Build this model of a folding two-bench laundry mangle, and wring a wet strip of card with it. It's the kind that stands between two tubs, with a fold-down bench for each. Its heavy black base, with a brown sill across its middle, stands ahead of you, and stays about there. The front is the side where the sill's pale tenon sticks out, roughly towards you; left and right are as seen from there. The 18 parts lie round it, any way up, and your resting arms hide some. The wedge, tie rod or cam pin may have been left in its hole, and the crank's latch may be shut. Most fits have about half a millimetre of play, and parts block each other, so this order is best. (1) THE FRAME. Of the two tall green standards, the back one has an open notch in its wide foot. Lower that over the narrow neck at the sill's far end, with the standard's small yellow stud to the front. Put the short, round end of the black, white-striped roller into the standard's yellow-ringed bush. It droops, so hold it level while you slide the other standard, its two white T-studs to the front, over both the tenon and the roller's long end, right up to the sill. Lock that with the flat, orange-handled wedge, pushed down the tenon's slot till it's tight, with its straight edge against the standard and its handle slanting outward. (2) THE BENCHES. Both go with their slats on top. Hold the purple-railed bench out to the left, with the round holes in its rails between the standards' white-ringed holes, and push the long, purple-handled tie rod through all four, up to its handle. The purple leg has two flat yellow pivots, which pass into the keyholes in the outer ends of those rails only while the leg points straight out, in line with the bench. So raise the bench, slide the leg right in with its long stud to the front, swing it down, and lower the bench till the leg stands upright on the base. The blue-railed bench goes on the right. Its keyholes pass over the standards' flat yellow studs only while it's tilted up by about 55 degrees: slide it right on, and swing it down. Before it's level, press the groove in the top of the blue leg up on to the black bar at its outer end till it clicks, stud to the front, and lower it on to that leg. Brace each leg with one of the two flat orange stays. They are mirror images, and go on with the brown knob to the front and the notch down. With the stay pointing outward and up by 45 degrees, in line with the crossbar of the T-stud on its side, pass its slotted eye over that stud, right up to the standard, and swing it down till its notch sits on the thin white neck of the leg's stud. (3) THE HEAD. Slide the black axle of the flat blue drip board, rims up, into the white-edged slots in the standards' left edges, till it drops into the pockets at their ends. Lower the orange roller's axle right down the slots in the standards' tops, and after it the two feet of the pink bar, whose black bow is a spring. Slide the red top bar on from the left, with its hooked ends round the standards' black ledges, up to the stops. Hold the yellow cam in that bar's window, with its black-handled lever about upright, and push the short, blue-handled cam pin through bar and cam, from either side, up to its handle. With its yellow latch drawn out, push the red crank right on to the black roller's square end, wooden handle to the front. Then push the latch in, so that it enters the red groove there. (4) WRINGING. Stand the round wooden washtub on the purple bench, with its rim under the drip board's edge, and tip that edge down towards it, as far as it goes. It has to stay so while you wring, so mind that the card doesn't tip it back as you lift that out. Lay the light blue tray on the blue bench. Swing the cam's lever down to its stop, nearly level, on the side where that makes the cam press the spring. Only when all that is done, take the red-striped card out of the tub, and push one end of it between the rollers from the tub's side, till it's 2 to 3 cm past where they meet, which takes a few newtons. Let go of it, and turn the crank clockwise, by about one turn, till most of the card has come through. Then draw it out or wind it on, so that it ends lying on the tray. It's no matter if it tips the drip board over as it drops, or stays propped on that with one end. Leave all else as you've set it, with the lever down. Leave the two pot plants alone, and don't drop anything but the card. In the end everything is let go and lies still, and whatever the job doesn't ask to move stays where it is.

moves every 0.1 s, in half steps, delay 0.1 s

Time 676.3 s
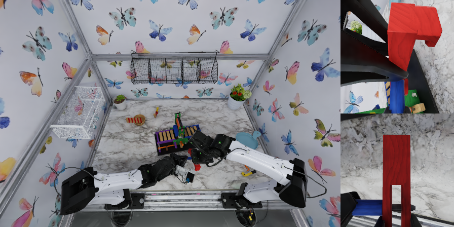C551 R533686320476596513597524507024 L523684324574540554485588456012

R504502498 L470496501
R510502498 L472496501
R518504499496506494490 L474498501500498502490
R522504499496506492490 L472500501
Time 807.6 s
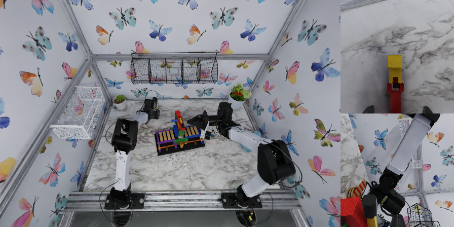C551 R522653362400504495495402518000 L472711425520571568596500472047

L505534530
L511540527
L513530519
L511518517
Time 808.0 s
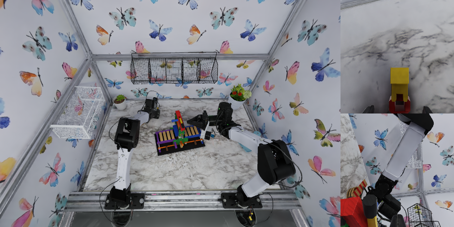C551 R522653362400504494495402518000 L472717429519571568596500473047

L510504508
L510498504
L508500498500502500492
L508500498500502500492
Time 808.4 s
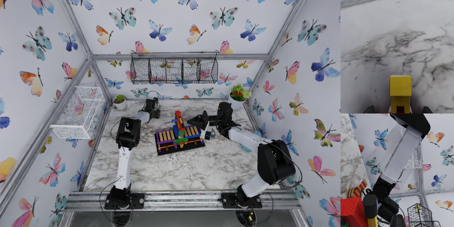C551 R522653362400504494495402518000 L473718431519571568596500473045

L508500498500502500495
L508500498
L508502498
L506500498
L502502498500502500491
L502500498500502500491
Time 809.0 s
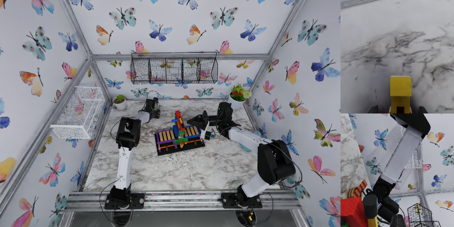C551 R522653362400504494495402518000 L473718431519571568596500473037

L502500498
L502502498
hold
hold
L500502498500500500469
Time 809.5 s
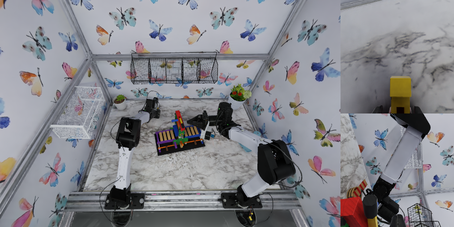C551 R522653362400504494495402518000 L473718431519571568596500473031

L500502498500500500469
L500502498498500502481
L500502498498500502481
L500502498498500500481
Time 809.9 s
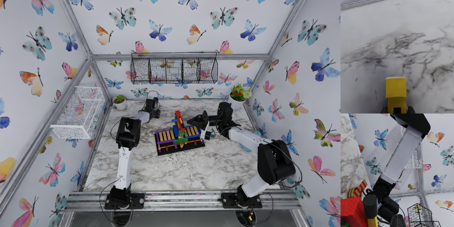C551 R522653362400504494495402518000 L473718431519571568596500473019

L498492498
L494484500
L494468500
L496456500
L498438500
L500420500
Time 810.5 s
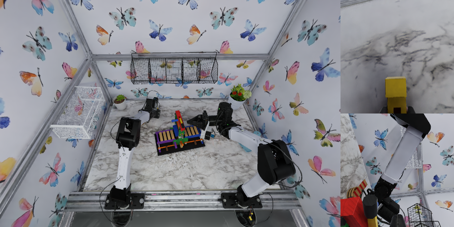C551 R522653362400504494495402518000 L473718431519572567596500473019

L500424502
L500428502508500498490
L500432504508500498490
L500438504508500498490
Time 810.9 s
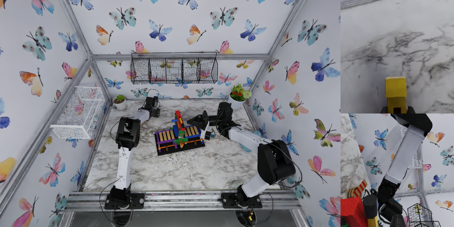C551 R522653362400504494495402518000 L473716430518574565596500473019

L500442504508500498490
L500440506510500498490
L500442508510500498490
L502458506508500498490
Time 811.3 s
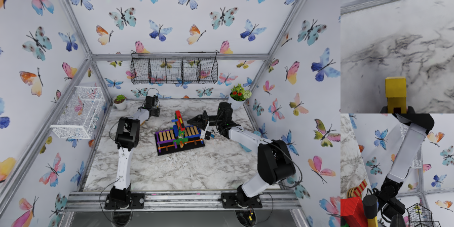C551 R522653362400504494495402518000 L473712430519573566596500473019

L500484504
L500506498
L498516498
L498516498
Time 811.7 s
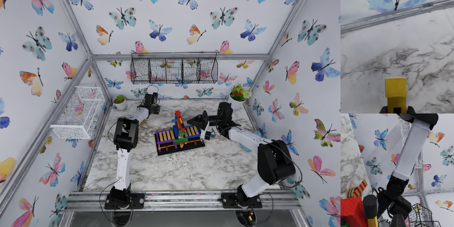C551 R522653362400504495495402518000 L473706431519570569596500473019

L498514498
L498514498
L500514498
L498514498
L498514498
L498514498
L500512498
L498512498
L498514498
L500512498
L500512498
L500512498
L500508498
L500504498
hold
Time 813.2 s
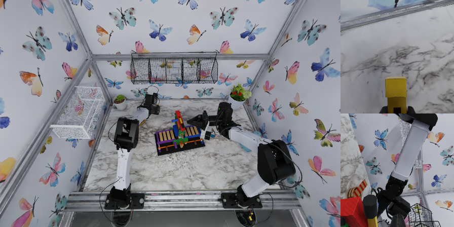C551 R522653362400504495495402518000 L473707431519571568596500473019

hold
L494504492494492500490
L489506485490484498490
L485508479488478497490
L483504477486474495490
L475496469484462495490
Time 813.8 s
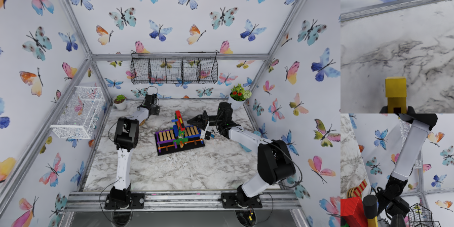C551 R522653362400504495495402518000 L472709430517573566597498478019

L468488460482454495490
L462476454482446495490
L462464448484442495490
L461448444488440497490
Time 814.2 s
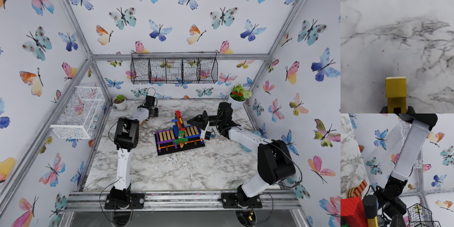C551 R522653362400504495495402518000 L467713425507580560600495495019

L457436442492438498490
L453432440494438500490
L451434438496436502490
L449440438498436506490
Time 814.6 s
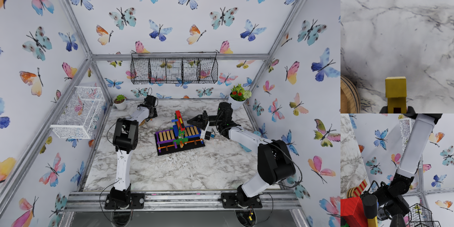C551 R522653362400504495495402518000 L461711417491585552597495525019

L449444436500436508490
L449454434504436510490
L447462433506434510490
L445470431509434514490
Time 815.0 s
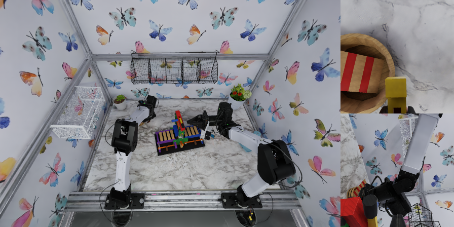C551 R522653362400504495495402518000 L455708408475586544586498552019

L443474433511436517490
L443476431515436519490
L443472431519438521490
L443466433523440523490
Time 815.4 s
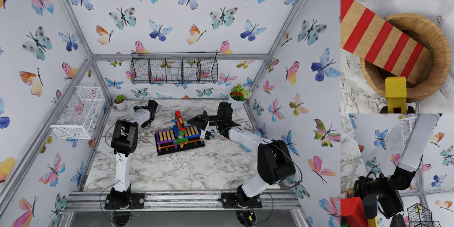C551 R522653362400504495495402518000 L448711399458584536567502574019

L439468429523440527490
L447468439525448525490
L455466446525456525490
L468476460519470521490
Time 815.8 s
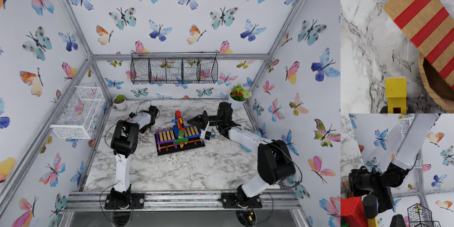C551 R522653362400504495495402518000 L442714389443577527546502589019

L477482473515482517490
L483486483509490512490
L486490489508494510490
L490488494508496510490
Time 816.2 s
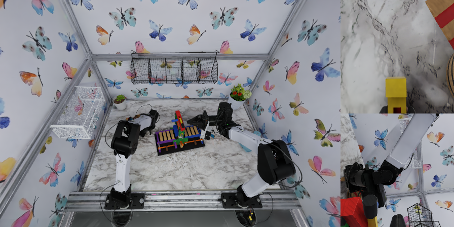C551 R522653362400504495495402518000 L439717385438574525537500593019

L490486494506498510490
L490490494503498512490
L490492494502498510490
L490496494502498510490
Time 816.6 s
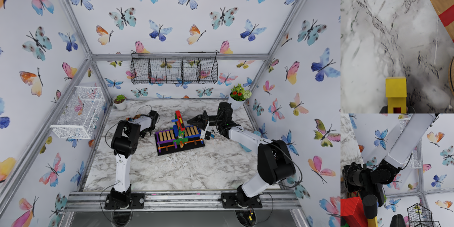C551 R522653362400504495495402518000 L439718385437574526537498593019

L490502490499498512490
L491504488497498512490
L491504488498498510490
L491504488498498510490
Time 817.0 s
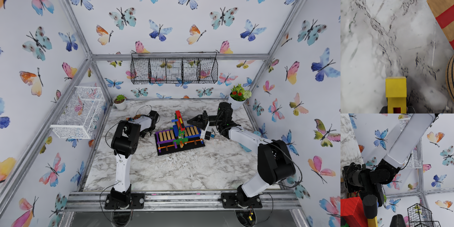C551 R522653362400504495495402518000 L439718385437572527537497593019

L491504488496498508490
L493504486496498508490
L493504486496498508490
L493504486496498508490
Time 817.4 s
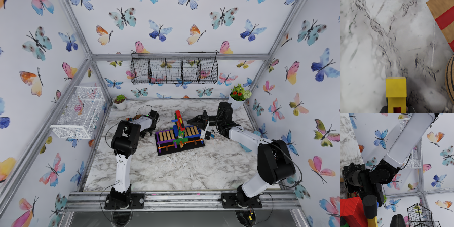C551 R522653362400504495495402518000 L439718385436572528537497593019

L493504486494500506490
L495504488494500504490
L497504488494500502490
L498504490494500502490
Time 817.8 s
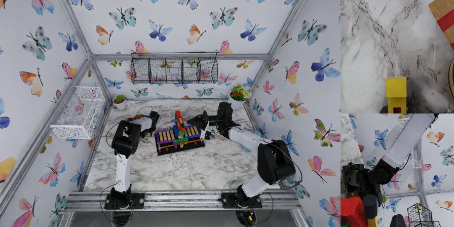C551 R522653362400504495495402518000 L439718385434570528536497593019

L496504490494500502490
L496504490494500502490
L498504492
L500504496
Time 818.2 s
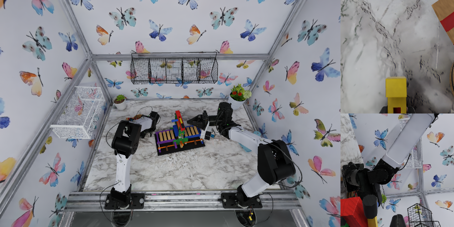C551 R522653362400504495495402518000 L438718384434570527536498593019

L500504496
L500504498
L502504498
L502504498
L500502498498500500514
L498500498500500500514
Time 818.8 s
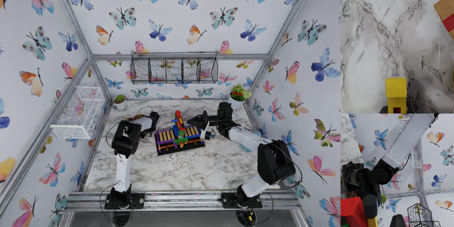C551 R522653362400504495495402518000 L438718384433570526536499593019

L498500498500500500512
L504490510506500496500
L512478497504498498500
L521466485502496500500
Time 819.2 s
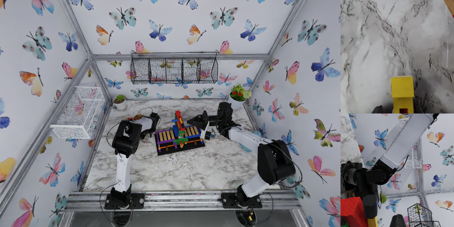C551 R522653362400504495495402518000 L437719382432569524536503593031

L537442482496498492500
L553420490495504484500
L542418510495500470516
L523422523498496460516
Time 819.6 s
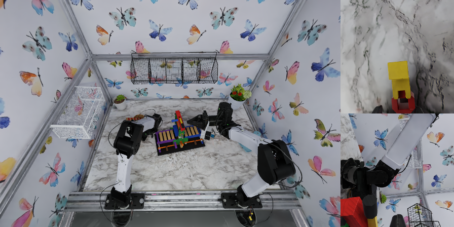C551 R522653362400504495495402518000 L442717377433572517536513592035

L507434524496492452508
L497444524494492448500
L501448524497494446500
L509450526499498444500
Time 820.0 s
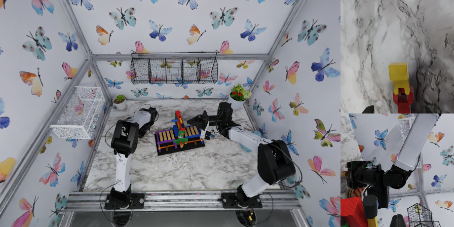C551 R522653362400504495495402518000 L441714377447585504533516593047

L515448527501500442500
L515444529503500442500
L510442533507500442500
L508440536511500444500
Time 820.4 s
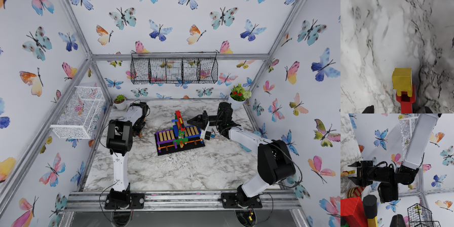C551 R522653362400504495495402518000 L440712377470595495533515593047

L504442542514500449500
L500442548518500453500
L506462542520502467500
L510480535517502479500
